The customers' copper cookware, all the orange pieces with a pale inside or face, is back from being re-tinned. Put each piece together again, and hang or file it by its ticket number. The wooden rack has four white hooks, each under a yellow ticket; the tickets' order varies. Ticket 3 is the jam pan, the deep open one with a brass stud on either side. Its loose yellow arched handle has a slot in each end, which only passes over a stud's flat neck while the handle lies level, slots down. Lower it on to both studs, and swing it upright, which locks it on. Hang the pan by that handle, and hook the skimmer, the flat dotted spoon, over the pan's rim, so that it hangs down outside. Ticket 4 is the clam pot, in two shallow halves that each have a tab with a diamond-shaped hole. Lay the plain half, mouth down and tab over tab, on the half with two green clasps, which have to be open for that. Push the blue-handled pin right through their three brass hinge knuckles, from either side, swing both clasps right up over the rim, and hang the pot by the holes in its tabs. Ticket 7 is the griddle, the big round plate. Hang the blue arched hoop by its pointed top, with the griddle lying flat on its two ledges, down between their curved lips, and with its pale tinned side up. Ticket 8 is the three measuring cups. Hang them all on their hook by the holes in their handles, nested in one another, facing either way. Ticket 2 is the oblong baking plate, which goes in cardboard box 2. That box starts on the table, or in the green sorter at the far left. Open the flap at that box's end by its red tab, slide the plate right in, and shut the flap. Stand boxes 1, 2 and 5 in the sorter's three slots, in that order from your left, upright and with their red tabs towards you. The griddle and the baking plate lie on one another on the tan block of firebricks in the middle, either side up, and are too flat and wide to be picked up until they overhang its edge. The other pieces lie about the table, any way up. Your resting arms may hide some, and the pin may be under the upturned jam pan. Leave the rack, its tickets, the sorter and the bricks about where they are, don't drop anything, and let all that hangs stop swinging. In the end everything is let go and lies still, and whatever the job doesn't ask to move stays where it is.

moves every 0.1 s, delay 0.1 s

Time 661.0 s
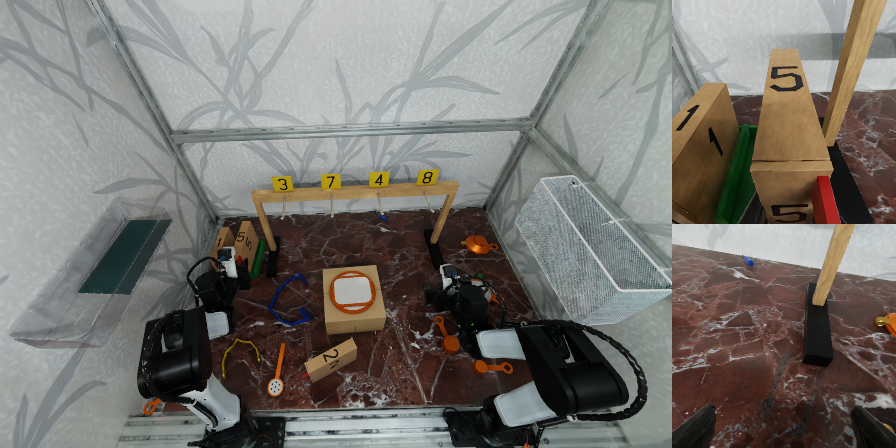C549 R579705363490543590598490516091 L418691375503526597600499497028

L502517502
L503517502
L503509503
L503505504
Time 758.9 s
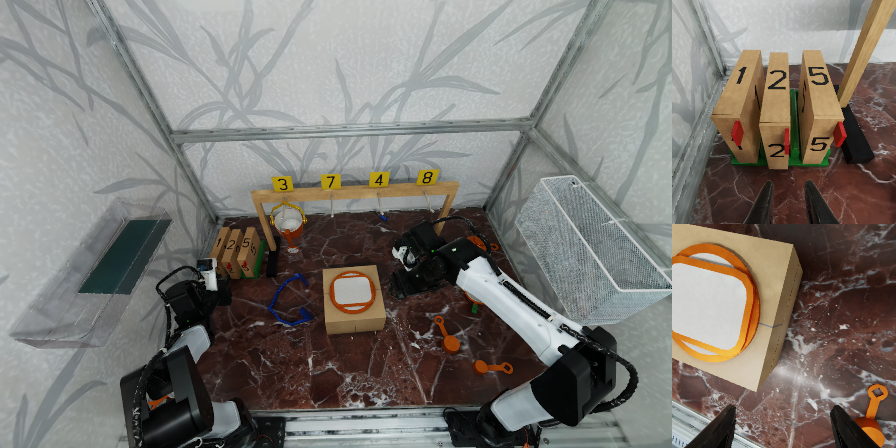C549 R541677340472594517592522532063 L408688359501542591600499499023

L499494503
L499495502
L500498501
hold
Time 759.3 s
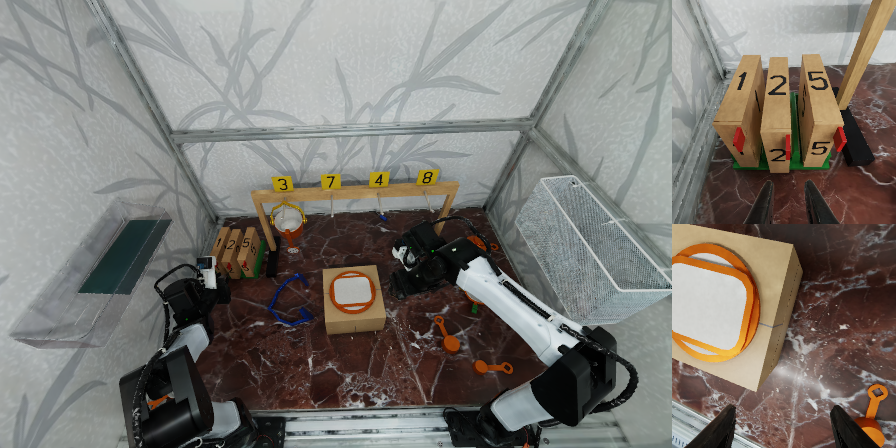C549 R541677340472594517592522532063 L408687359502541591600500498023

hold
hold
hold
hold
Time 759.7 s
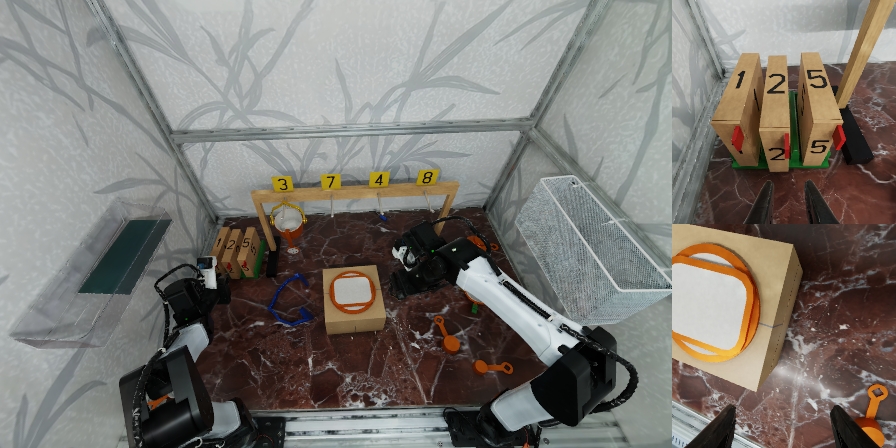C549 R541677340472594517592522532063 L408687359502542591600500498023

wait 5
L500502510
L501504519
L501507523
L502508522501500501500
L501506520
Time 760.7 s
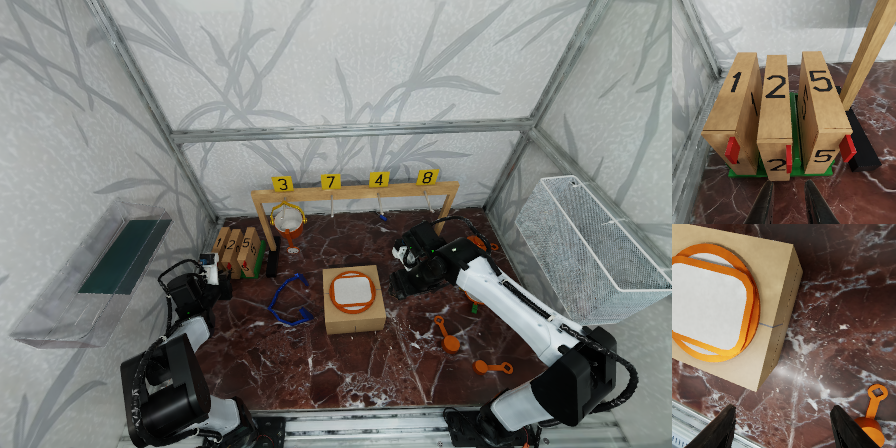C549 R541677340472594517592522532063 L408690365503543590600500496023

L500504519503498501500
L499500514503498501500
L499498508503498501500
L499496505502498501477
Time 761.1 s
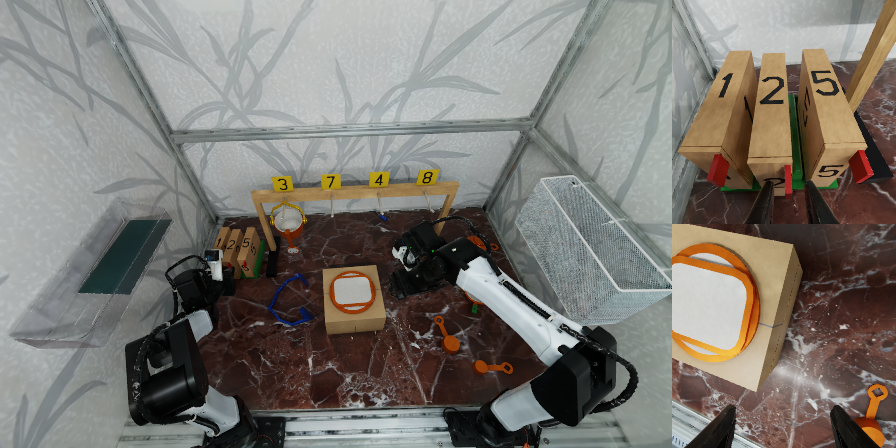C549 R541677340472594517592522532063 L408692368503543590600501496023

L499497504502498500477
L500498503501498500493
L500498503
L500498502
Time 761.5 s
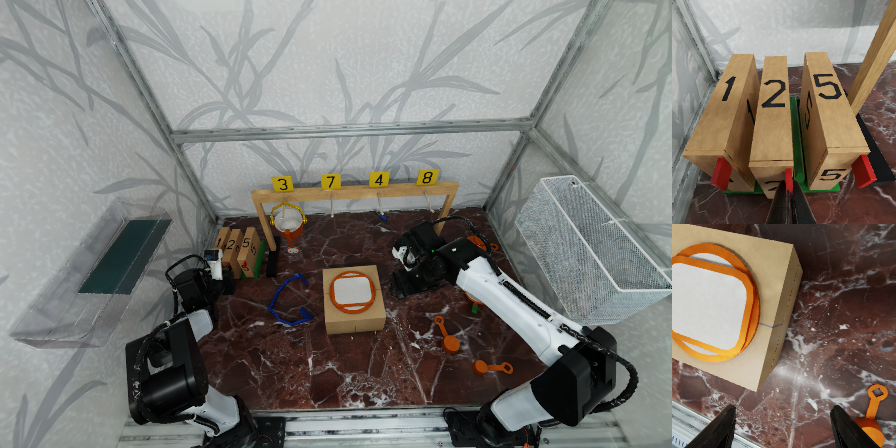C549 R541677340472594517592522532063 L408692369502542591600501497003

L499498502
L502497499501505500497
L504496497501511501497
L504497495501516501497
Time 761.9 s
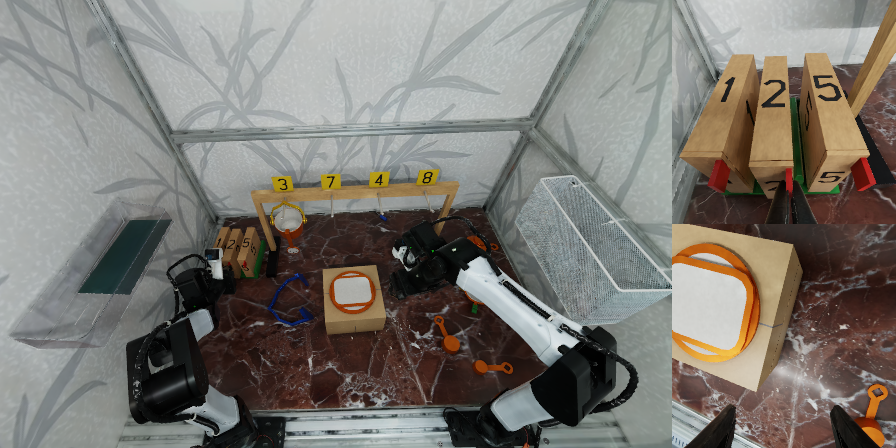C549 R541677340472594517592522532063 L409691369504541591600501495003

L503499493500520501497
L504502492499522501497
L506504491498523501497
L506504490498524501497
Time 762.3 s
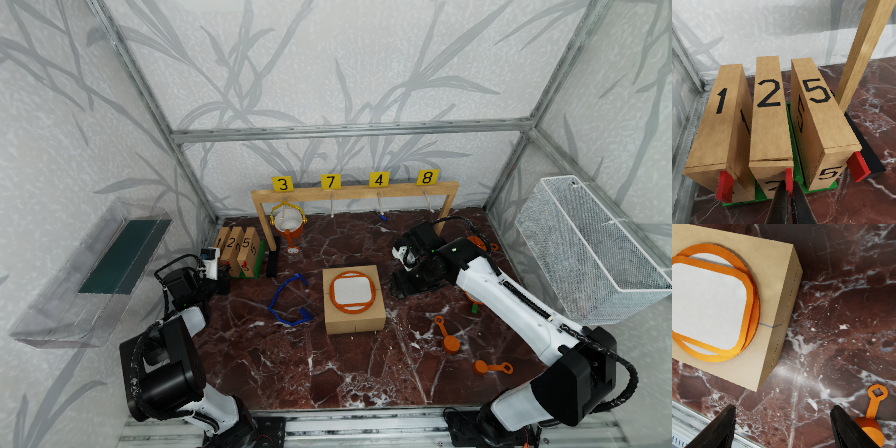C549 R541677340472594517592522532063 L407690369518541590598501480003

L506504489499524501497
L502505491499524500497
L499505493499524500497
L500505493499518500497
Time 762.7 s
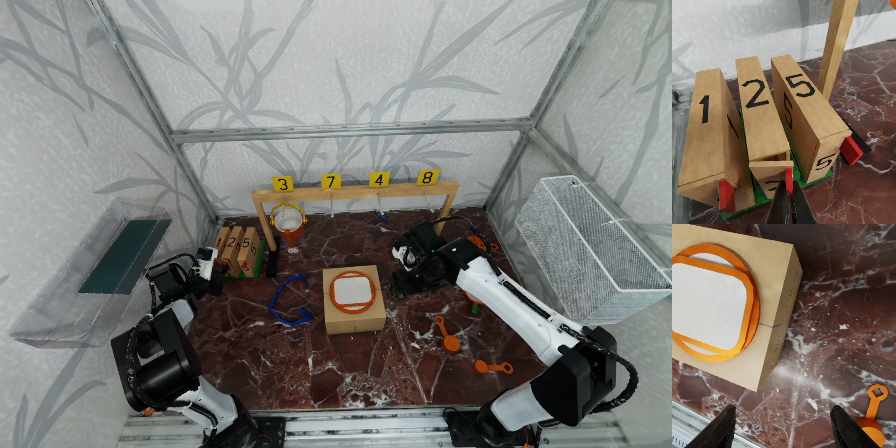C549 R541677340472594517592522532063 L406690369536541583592501460003

L502504491500511500497
L503503490500506501517
L502502491500504500517
L502502492499503499513
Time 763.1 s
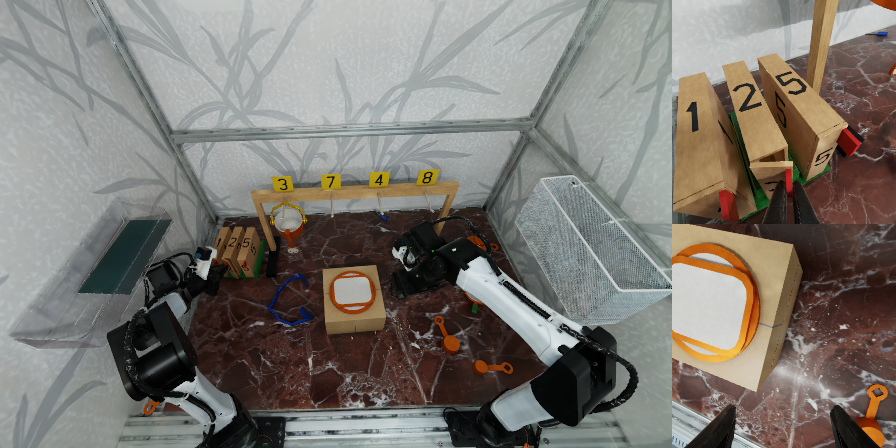C549 R541677340472594517592522532063 L405691369541541581588504453018

L503502492499503497500
L504502493498502497500
L504501495499502497500
L501508491
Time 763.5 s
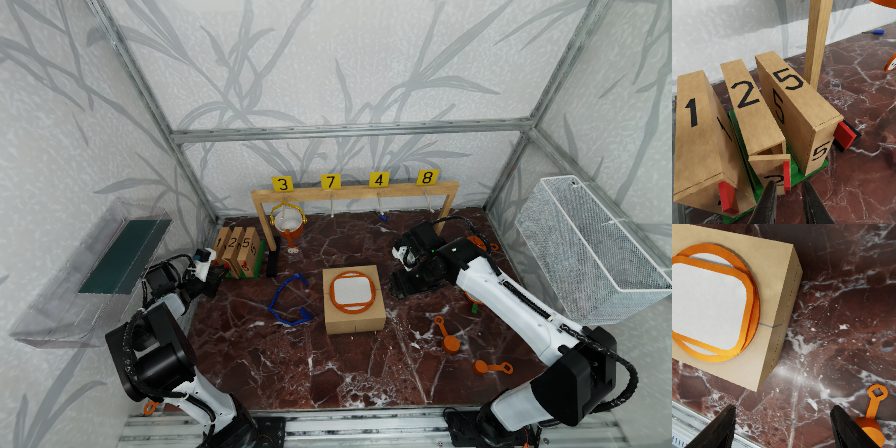C549 R541677340472594517592522532063 L405691368543542580587502451019

L497515486
L494521486498496500500
L495527488497492500500
L499523495496485501500
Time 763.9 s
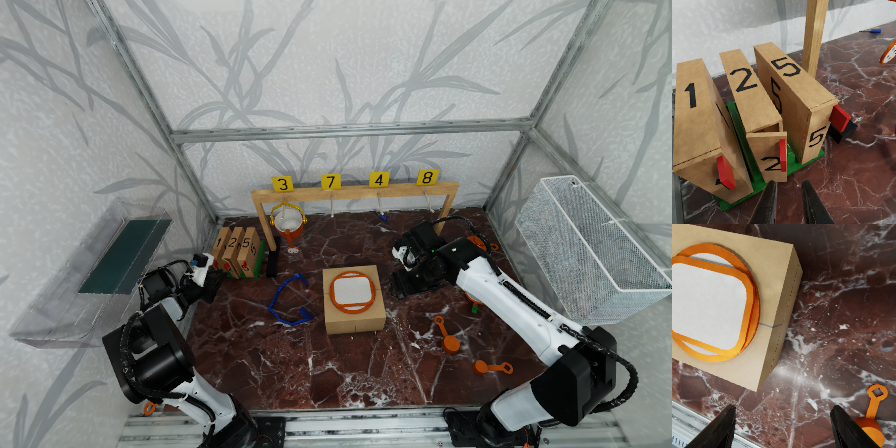C549 R541677340472594517592522532063 L404695363543542580588500452019

L499517502496478502500
L502511504496473503500
L503503506498471504500
L496495507501476505500
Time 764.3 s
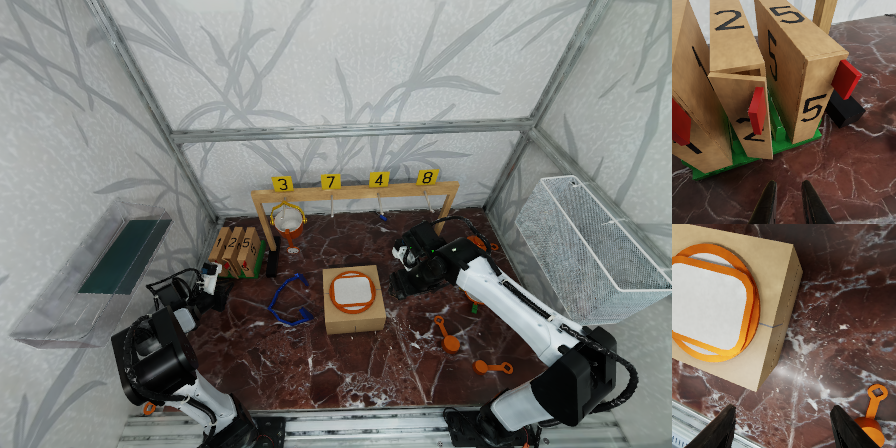C549 R541677340472594517592522532063 L409703361529549582595497468019

L492495506502479504500
L492496505503483503500
L497498502502485503500
L501498501502488502500
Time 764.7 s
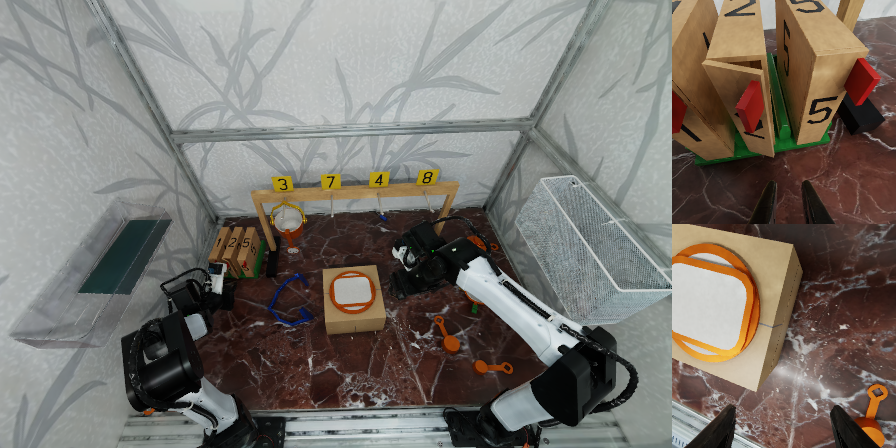C549 R541677340472594517592522532063 L410705361517551584598498482019

L501496502503489503500
L499495502503489503500
L499496502503488502500
L498495502502487502500
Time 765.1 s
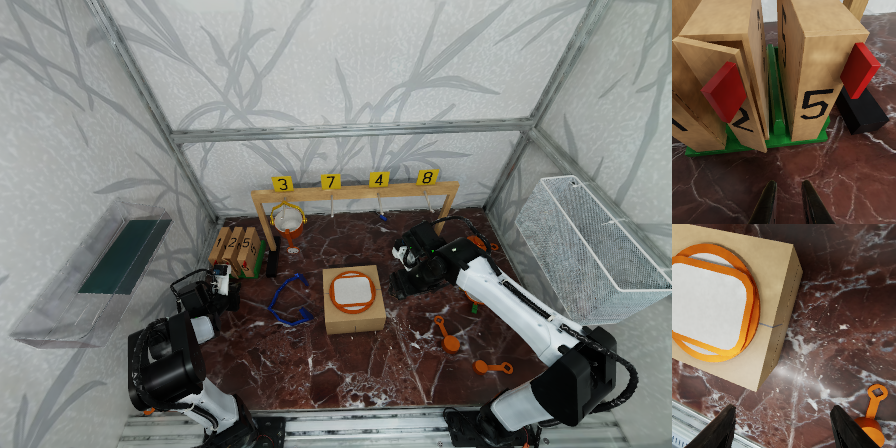C549 R541677340472594517592522532063 L412707361511552584599499488019

L496493502503489502500
L495492502503491502500
L494491501504493502500
L495492501504494502500
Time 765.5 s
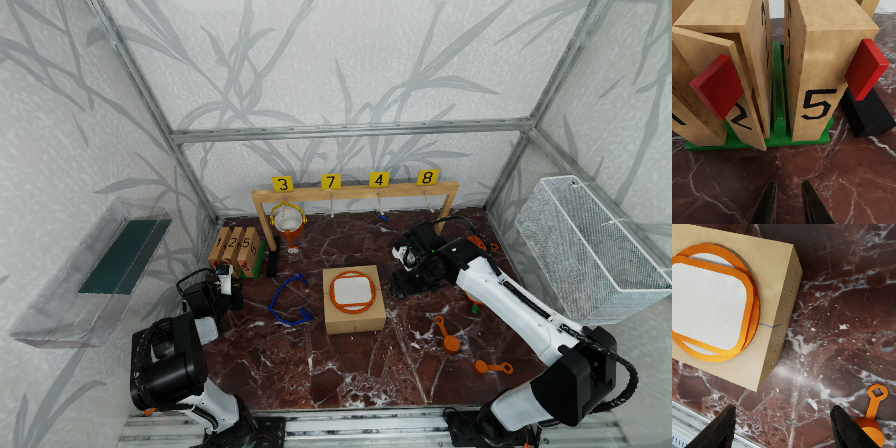C549 R541677340472594517592522532063 L412707362506553585600499493019

L497492501504495502500
L497492501504495502500
L498492501503496502500
L497494501502497501500
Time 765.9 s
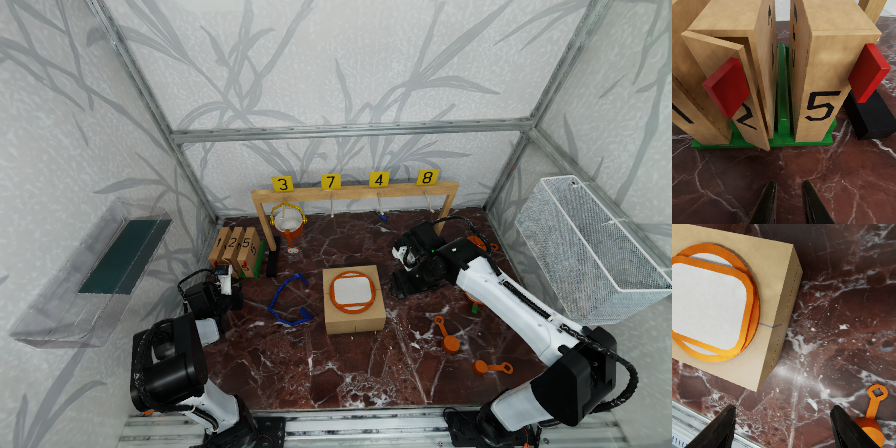C549 R541677340472594517592522532063 L412706362503551586600501496019

L498497501
hold
hold
L501502499
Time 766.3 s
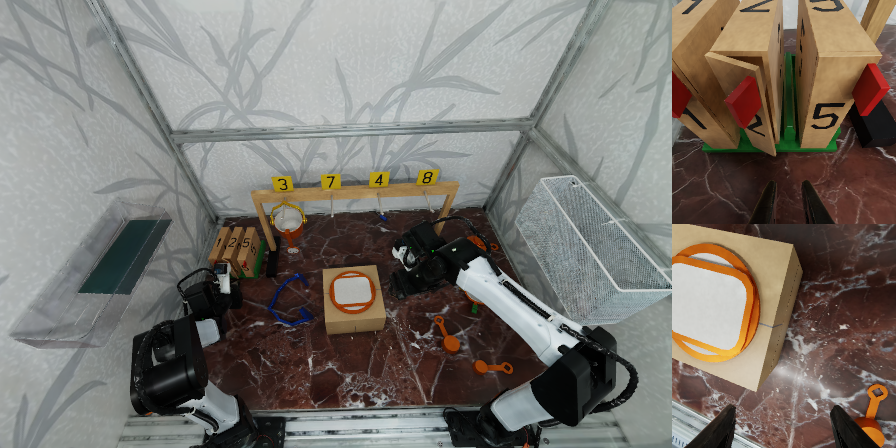C549 R541677340472594517592522532063 L411705362501550587600502499019

L501502499
L501502499
L501502499
L501502499
L501502499
L501502499
L501502499
L501504505499502500481
L501506511499502500481
L501508517499503500494
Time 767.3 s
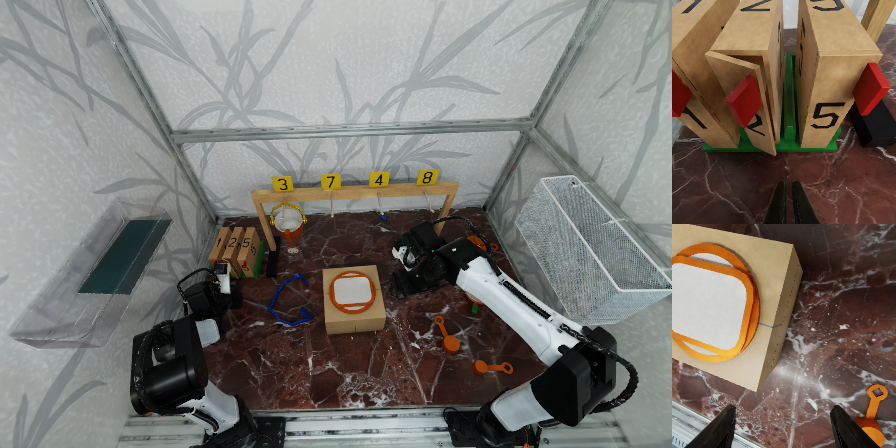C549 R541677340472594517592522532063 L411705362501551586600501498000

L500507521500503500500
L499504523501503500500
L499503523502504501500
L499503524502504501500
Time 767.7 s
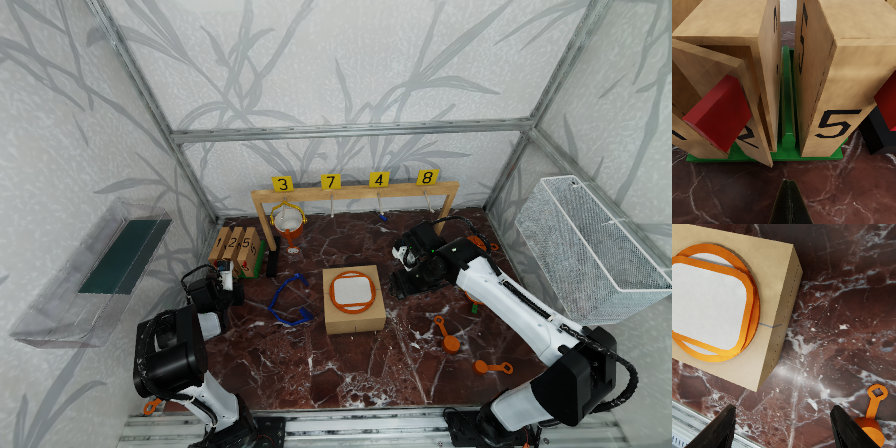C549 R541677340472594517592522532063 L411709367503552585600500496000

L499503524502504501500
L495500517502503501500
L490498509502502501500
L487498502
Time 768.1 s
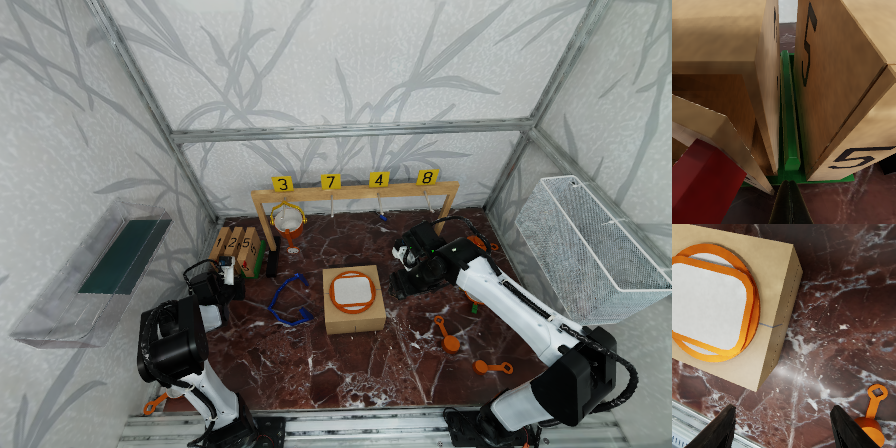C549 R541677340472594517592522532063 L411710372506552585600500493000

L484499498
L483500497
L483500497
L480500499
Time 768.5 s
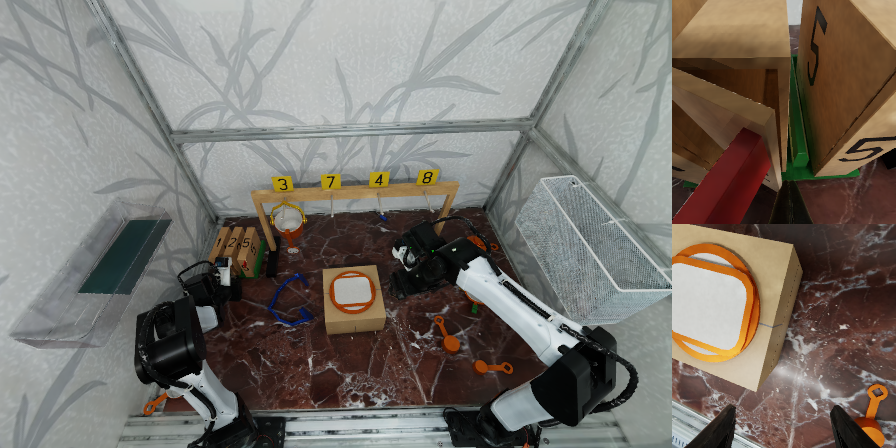C549 R541677340472594517592522532063 L408709370508551586600499491000

L476500500
L479500502501498503500
L483499504501498503500
L492495496
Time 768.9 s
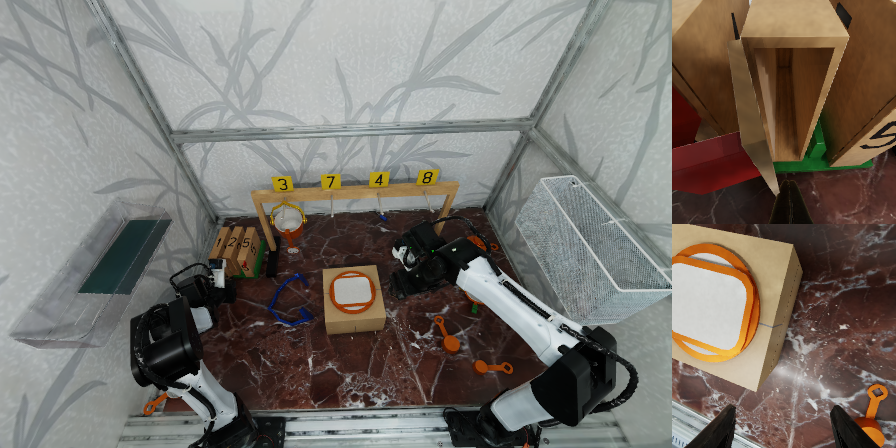C549 R541677340472594517592522532063 L404709369507551586600499492000

L495489488
L495488485
L496487485
L497491490
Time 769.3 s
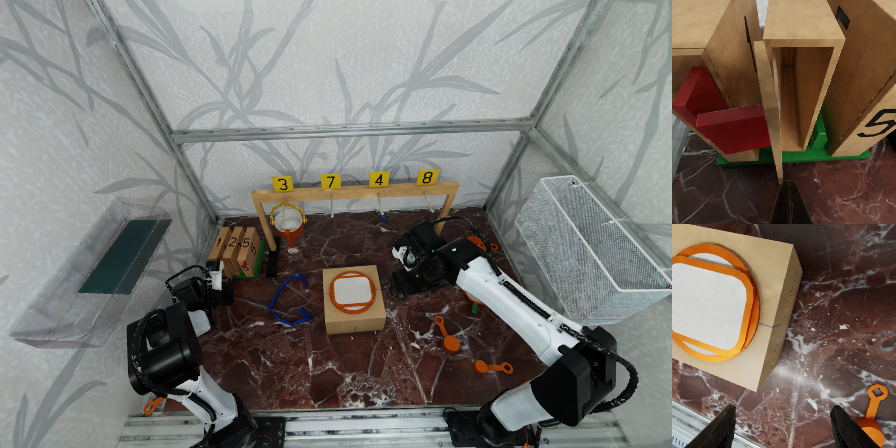C549 R541677340472594517592522532063 L403706366506550586600500493000

L498496490
L498497490
L498495490
L499495493
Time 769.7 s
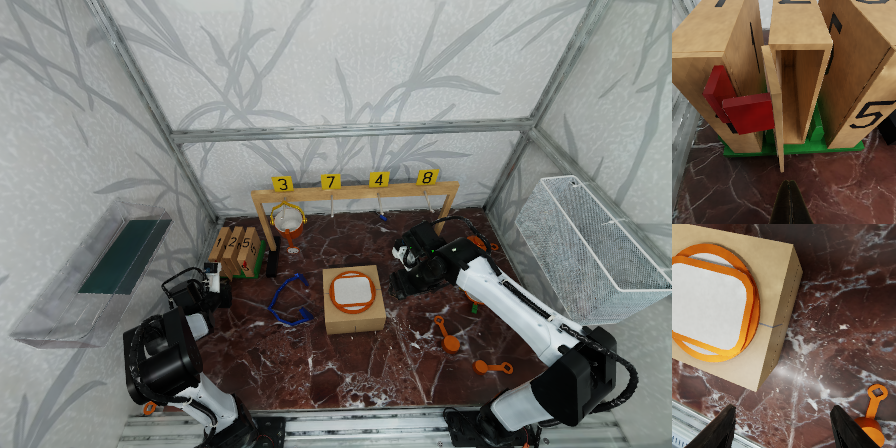C549 R541677340472594517592522532063 L403705363506551586600500493000

L499496495
L499498497
L498499498
L498498498
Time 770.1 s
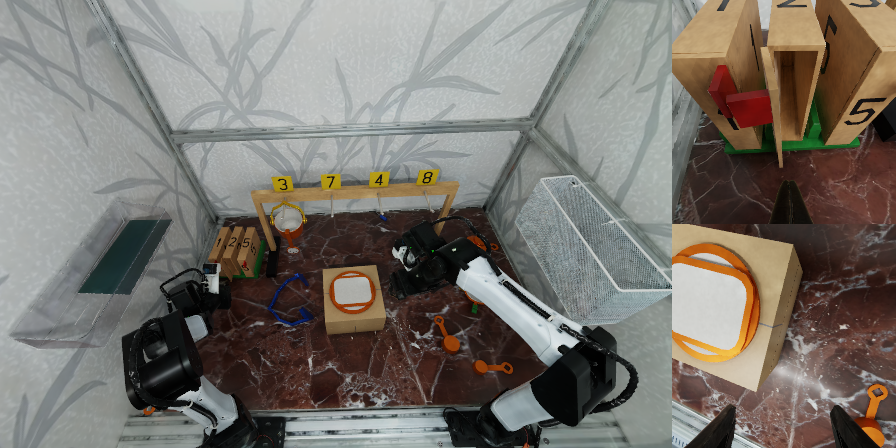C549 R541677340472594517592522532063 L403705362506551586600500493000

L498498498
L498498499
L499498499
hold
hold
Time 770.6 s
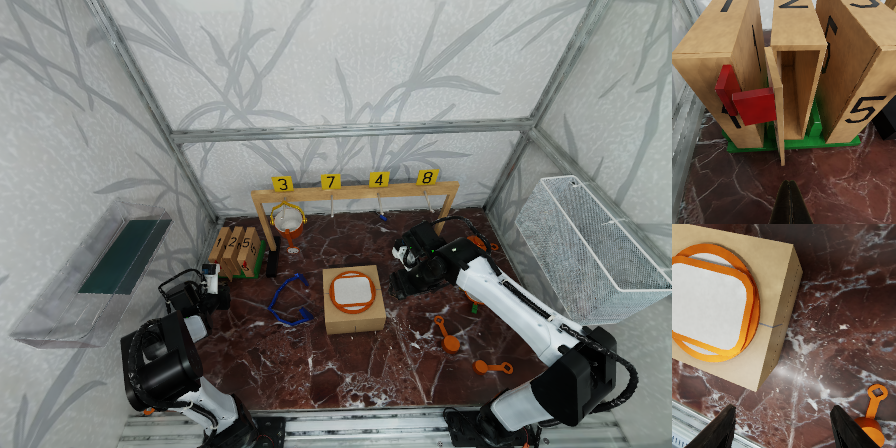C549 R541677340472594517592522532063 L403705362506551586600500492000

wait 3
R486501506 L506493498503503504540
R473502513 L512487496506507507540
R469502516 L514484496507508508540
R464505518499500500500 L518482495510511511527
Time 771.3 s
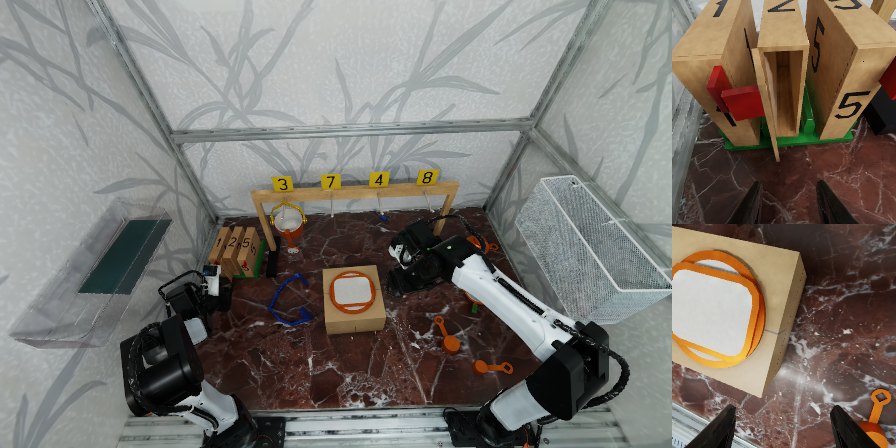C549 R536677342471594516592522533063 L405703359508549587599504489046

R463506519 L521484493513513513519
R460507522 L525485489514515515506
R458509522 L526483489516517516500
R470507516 L519482495514513514500
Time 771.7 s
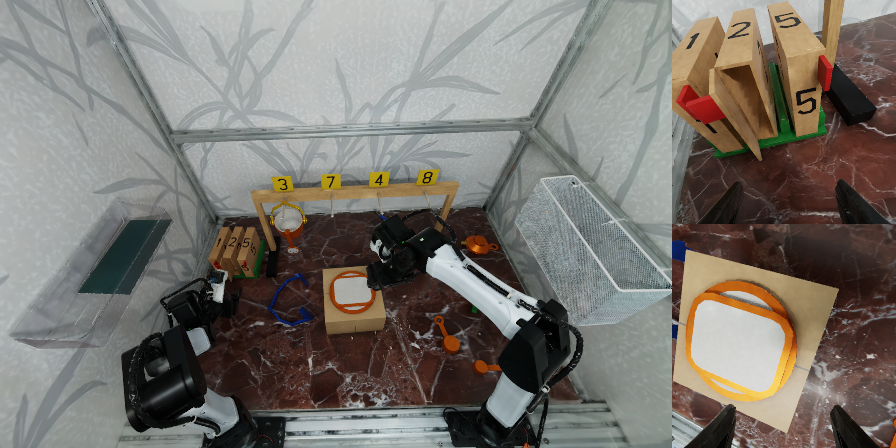C549 R524680348471595515591522534063 L411700355514542590596516478065

R477516512 L520480495515514514500
R482525508 L523479493516515515500
R486529506 L527480488517517517500
R491532502 L530479487518518518500
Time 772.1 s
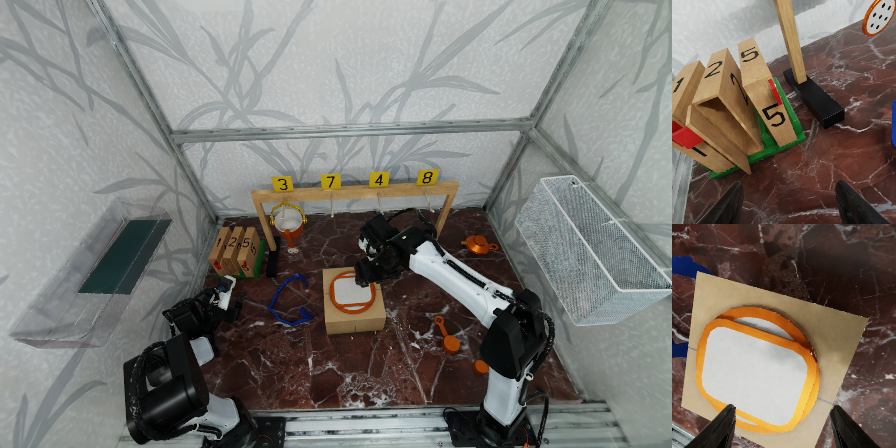C549 R518684351471594516592522533063 L417696351521533592589532468065

R496524500 L530479487518519519500
R496513502 L530480486518519519500
R495506503 L530481485518519518500
R496506502 L531483484518519518500
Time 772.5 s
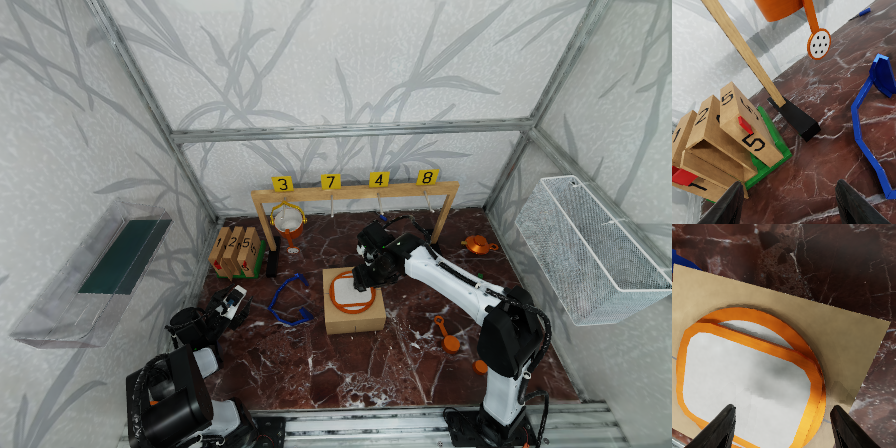C549 R518688351471595516592522533063 L425691347532523592576552460065

R497506500 L532484483517519518500
R497507500 L532484483517519518500
R498507499 L534486484517519518500
R498506499 L535490485516519517500
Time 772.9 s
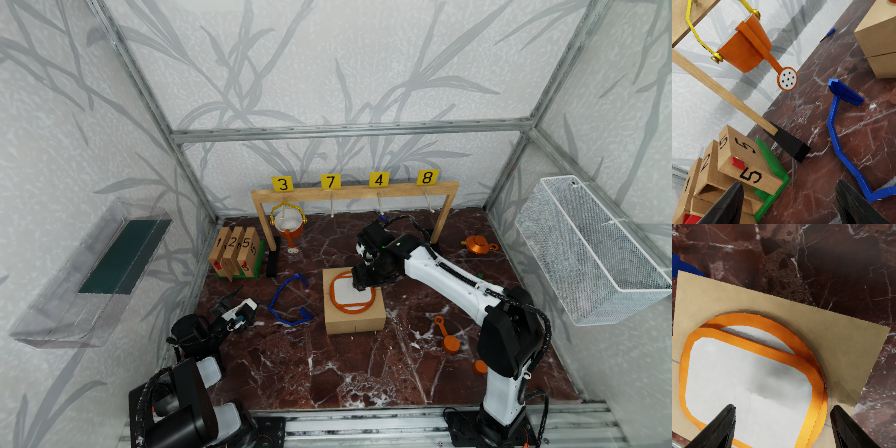C549 R517689351471594517592522533063 L434686342545515588557571458065

R499505499 L536494485516519516500
R500502500 L536494485516518516500
L537495486516518516500
L537494488516517517500
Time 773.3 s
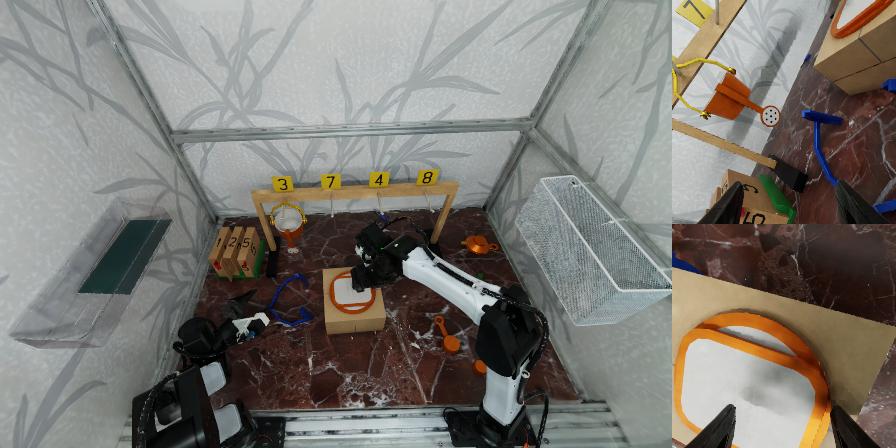C549 R517690351472595516592522532063 L445685337559511580537584461065

L534497490515515515500
L531502491512513514500
L527506492509511511500
L523506494508510510500
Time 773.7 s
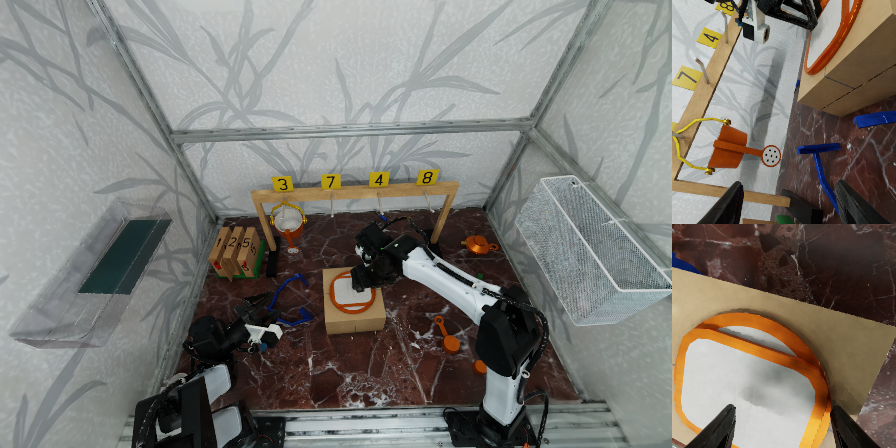C549 R517690351472595516592522532063 L455683335570509571517594471065

L521506495507508509500
L520507495506507508500
L519506495505507508500
L518506496505506508500
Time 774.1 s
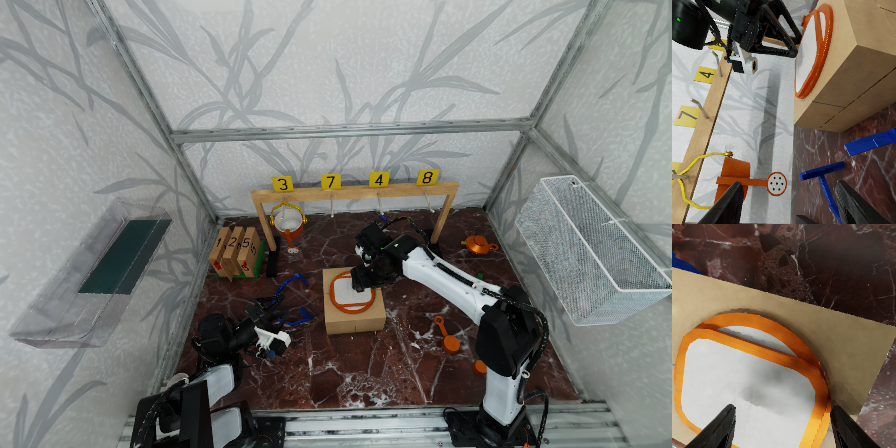C549 R517690351472595516592522532063 L462683333576510564506597478065

L517506497504506508500
L518506498504506508500
L516505500504505507500
L514502502504504507500
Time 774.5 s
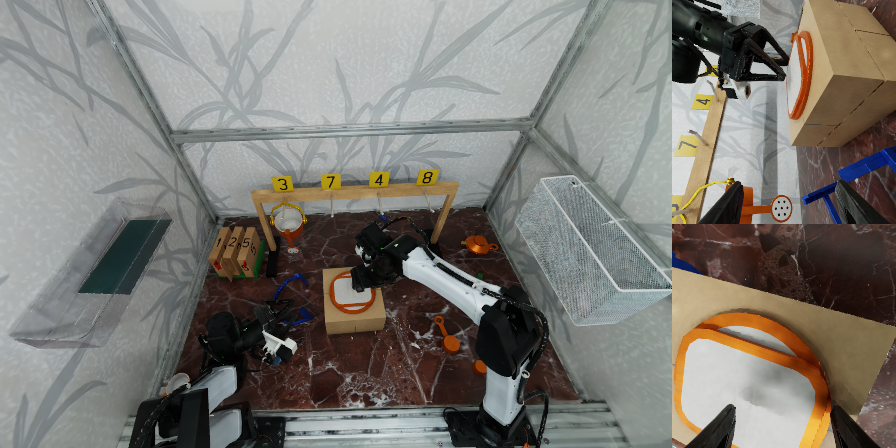C549 R517690351472595516592522532063 L468684330581512558496599485065

L511501503504503506500
L509500504503502505500
L509501503502502504500
L509501504502502504500
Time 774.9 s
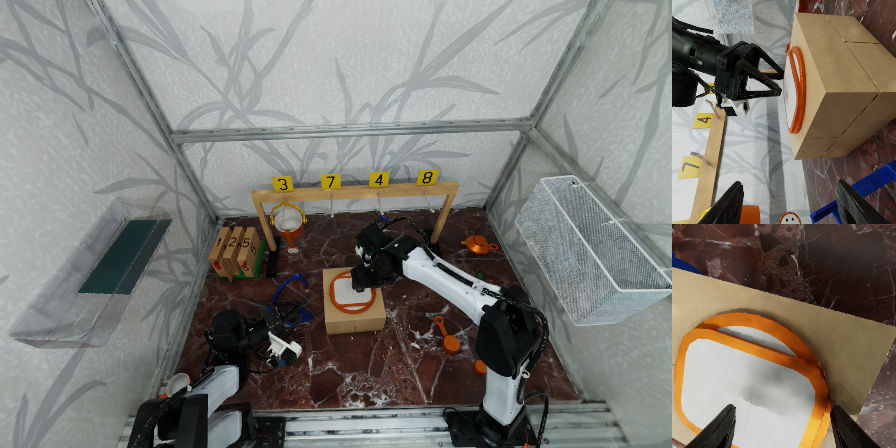C549 R517690351472595516592522532063 L471684330583514554490599490065

L509501504502502504500
L507500504502501504500
L504501505
L502501505
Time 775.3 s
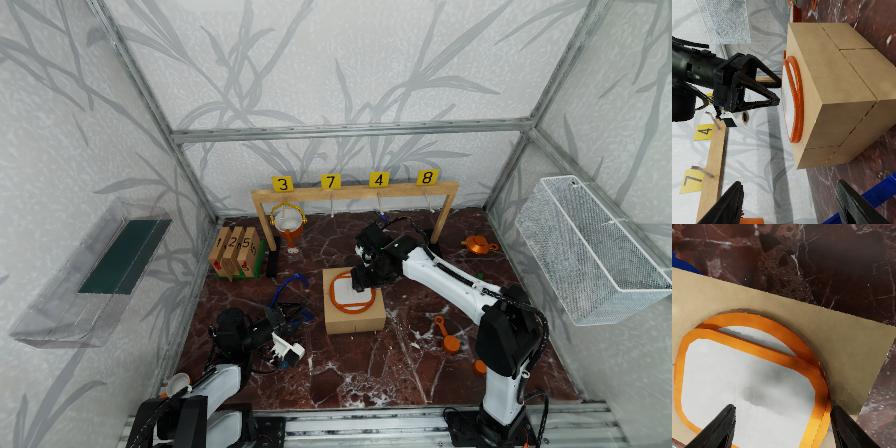C549 R517690351472595516592522532063 L474684329584515552486599494065

L501500506
L501500506
L501500506
L501499505
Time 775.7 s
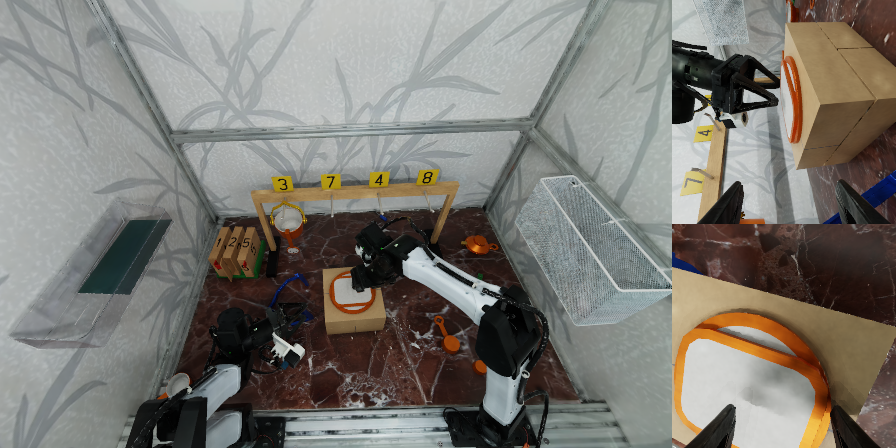C549 R517690351472595516592522532063 L474684329584515552486599494065

L501500504
L500502503
L500502502
L500502501
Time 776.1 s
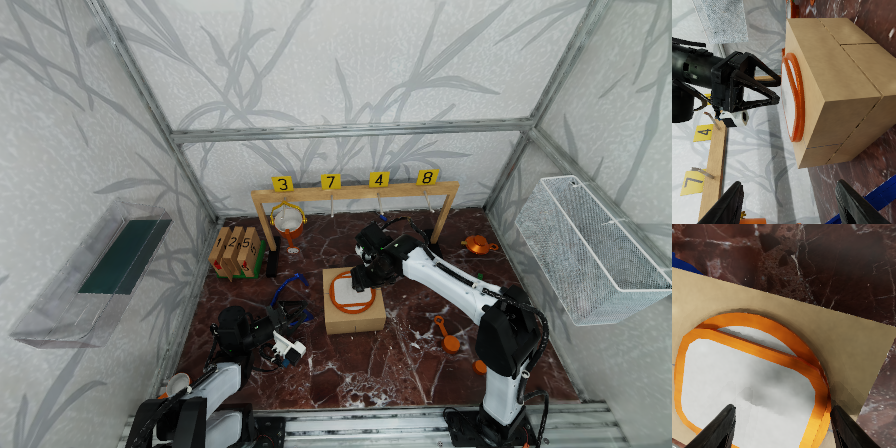C549 R517690351472595516592522532063 L474684331583516553485599494065

hold
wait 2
R501501501
R502502502
R497502500
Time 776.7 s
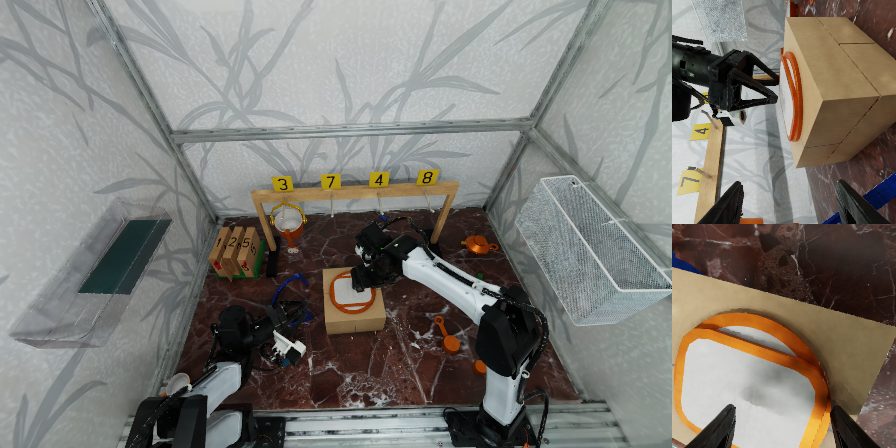C549 R517690351472595516592522532063 L474684331583516553485599493065

R491502497
R487502496
R484503495
R479503492
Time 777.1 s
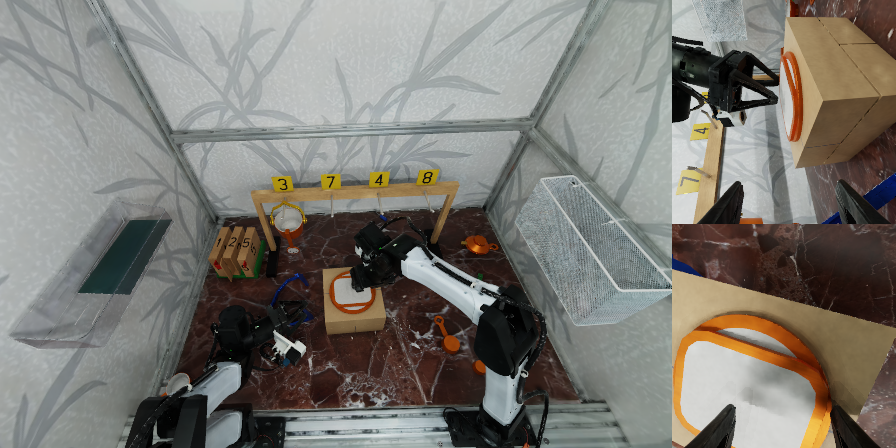C549 R516690351473595517593520532063 L474684331583516553486599492065

R475503490
R472503489
R472504489
R473504488
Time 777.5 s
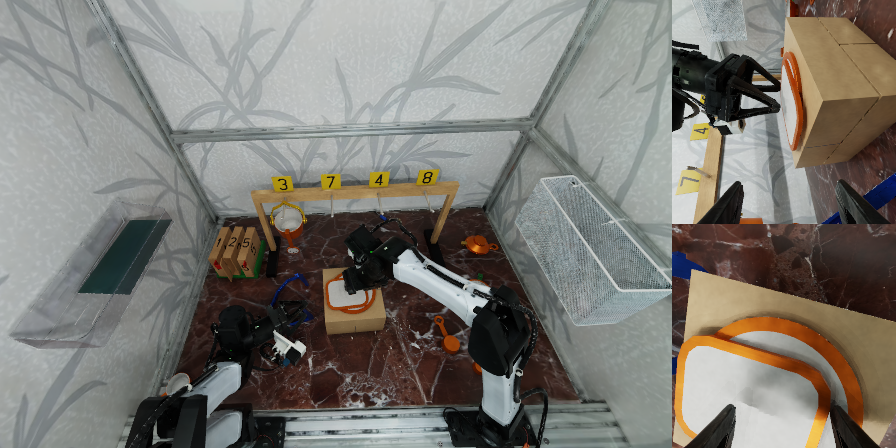C549 R510690350474595518592520533063 L474684331583516553486599492065

R474504488498500502500
R480504490498499502500
R486504491498499502500
R497494491498500502500
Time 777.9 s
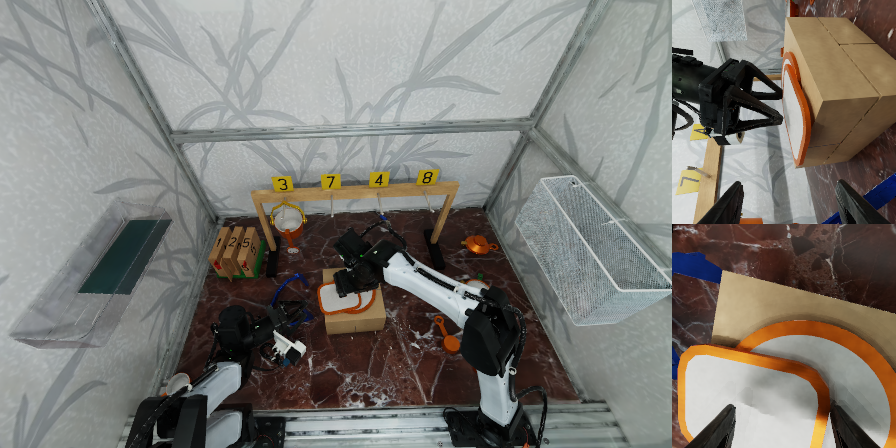C549 R505690348473595519592520533063 L474684331583516553486599492065

R504484490498500502500
R508473491
R511462493
R523453505500500503500
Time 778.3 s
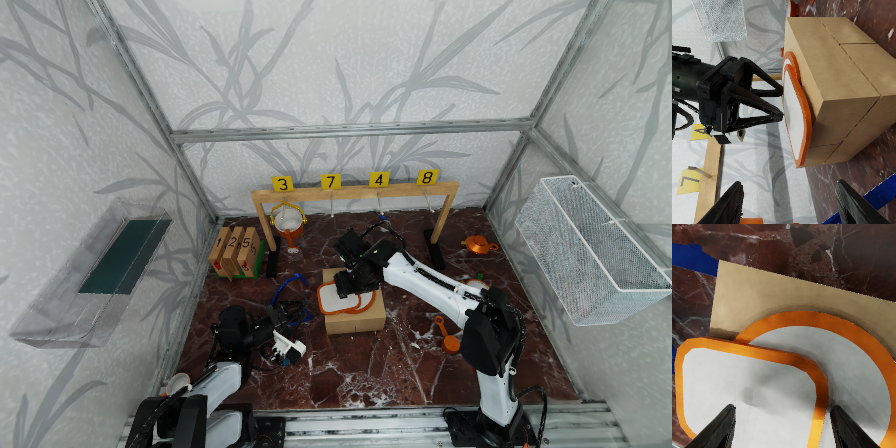C549 R506688346475596515593519532063 L474684331583516553486599493065

R535449517502500504500
R532460514502499503500
R521471504502498502500
R506478494502496502500
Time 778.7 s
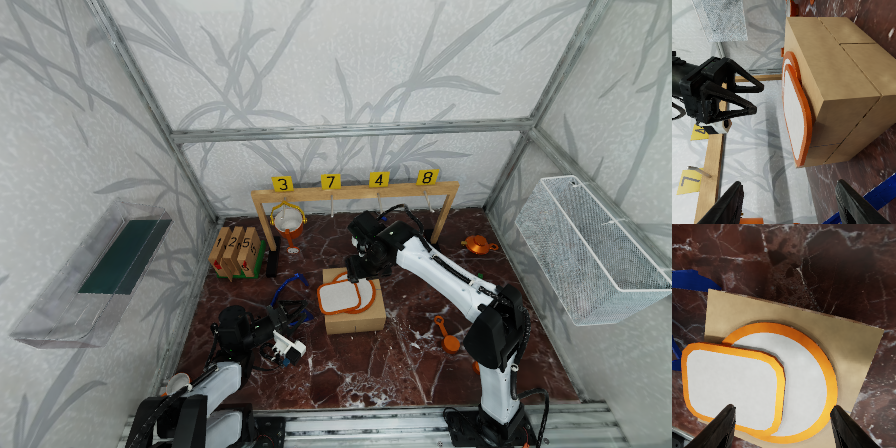C549 R516680354475596516594520527063 L474684331583516553486599493065

R498479490503495503500
R497478493504496504500
R496478495504497504500
R497480496504497504500
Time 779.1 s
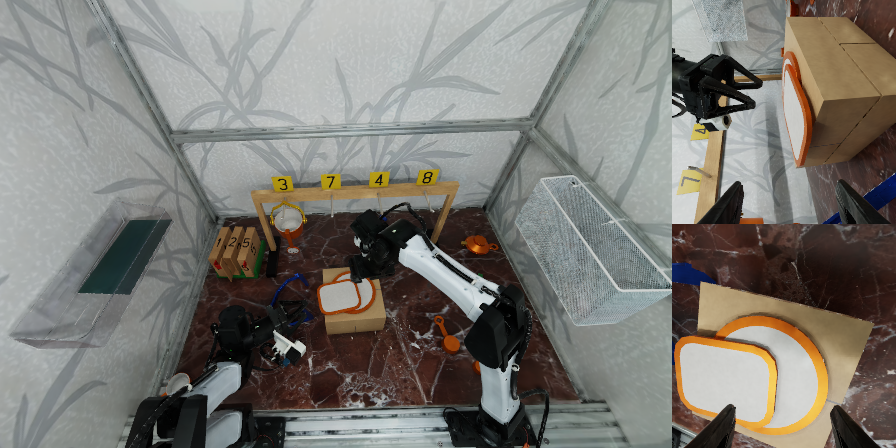C549 R516679352475596514593520530063 L474684331583516553486599493065

R498485498503498503500
R499493499
hold
R499503501
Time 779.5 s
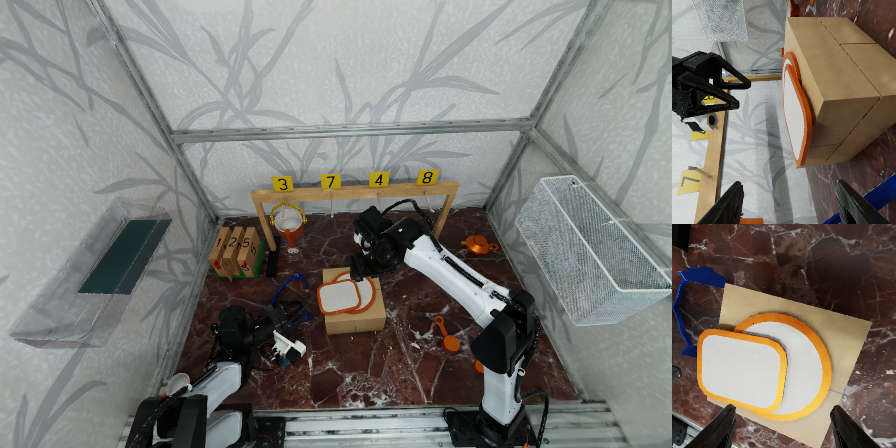C549 R515675351472594517592522532063 L474684331583516553486599493065

R500503501
R499503501
R500503501
R500503501
R500503501
R499502501
R500502501
R500503501
R490507496499506500500 L499500499
R481511491499513500500 L499500498
R477518485499518500500
R480524484499521500500
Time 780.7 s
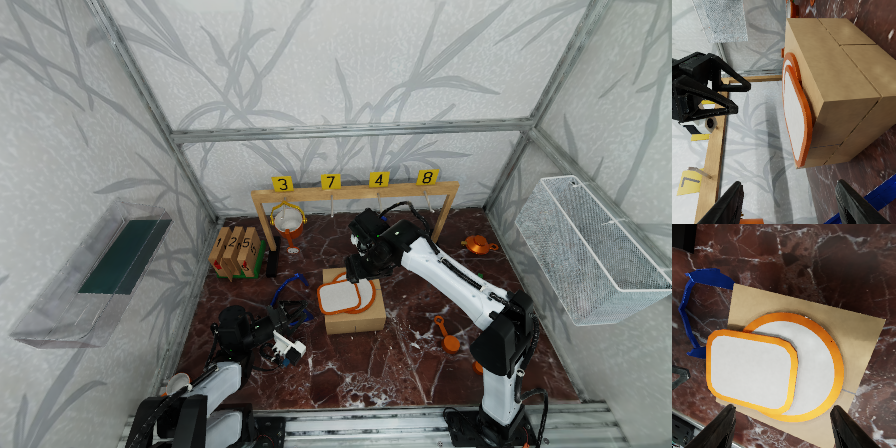C549 R510676347471594517593523528063 L474684331583516553486599493065

R491520492499519499500
R497514501502517500500
R500510506503513501500
R502514503503511500500 L499502499
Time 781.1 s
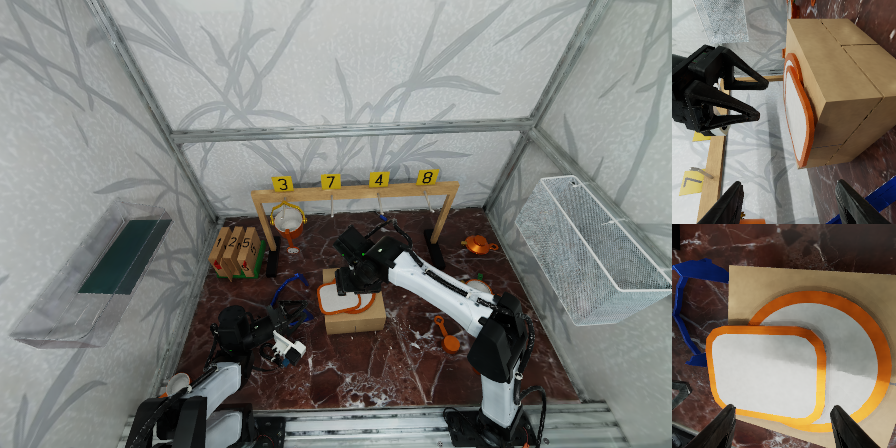C549 R506683344475595518596523515063 L474683330584515553486599494065

R501512501502508500500 L499503499
R500507501503507501500 L499503499
R501504503503505501500 L499502500
R503504503503505501500
